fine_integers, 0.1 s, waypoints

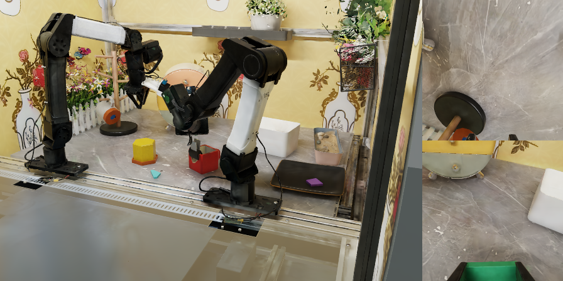R 236 -77 130, 90 18 -39, 23 -97 11, 43. L 316 179 162, 24 7 -97, -96 -12 -25, 27. Camera -887 -568 528, 87 34 -34, 37 -93 0
23577,-7665,13032,-25559,-3990,-17096,4313,31612,17946,16190,-21922,19343,-2006,2686

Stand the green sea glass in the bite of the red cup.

23801,-1722,14731,-22808,-8252,-17985,3529,28954,12395,17556,-25847,19890,-1880,2691
